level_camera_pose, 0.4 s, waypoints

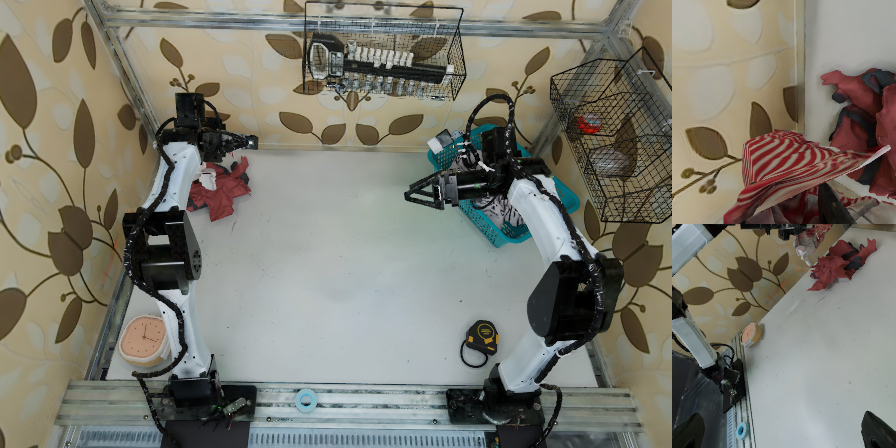R 169 675 525, -94 32 9, 29 66 70, 94. L -284 753 747, 3 69 72, -4 72 -69, 34. Camera 961, 1 84 55, 100 -1 0
R542669381406532509529566570094 L429688437503569572496572431034

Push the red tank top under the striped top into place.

R542669381406532509529566570093 L421686442501562578487578438000
